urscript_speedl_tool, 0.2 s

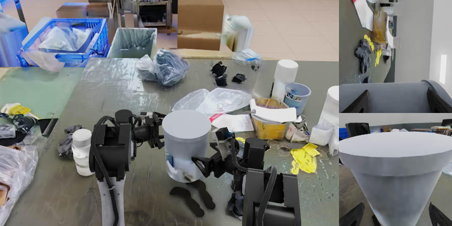R 113 677 702, -71 18 68, 70 3 71, 91. L 7 682 836, 93 2 37, 1 -100 5, 80. Camera 856, 0 59 80, 100 0 0

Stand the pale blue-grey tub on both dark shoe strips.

speedl(in_tool([-0.011, -0.029, -0.059, -0.03, 0.00, 0.02]), a=5) # right
rq_move(6) # right
speedl(in_tool([-0.059, -0.003, 0.001, 0.01, 0.00, -0.01]), a=5) # left
rq_move(32) # left
